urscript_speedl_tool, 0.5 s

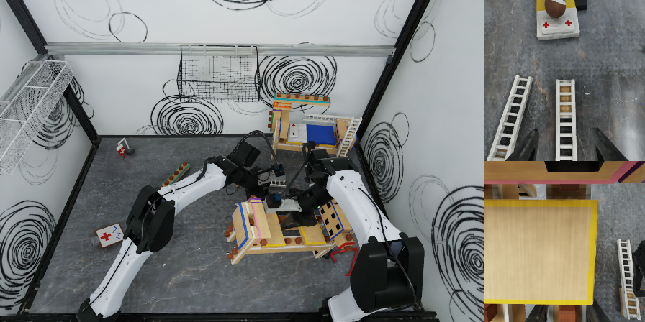R 121 712 373, -58 81 -9, -19 -2 98, 32. L 100 805 535, 66 74 12, 13 4 -99, 52. Camera 897, 1 77 64, 100 -1 0

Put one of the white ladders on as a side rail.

speedl(in_tool([0.000, 0.000, 0.000, 0.00, 0.00, 0.00]), a=5) # right
rq_move(255) # right
speedl(in_tool([0.001, 0.001, 0.001, -0.01, 0.01, 0.00]), a=5) # left
rq_move(110) # left
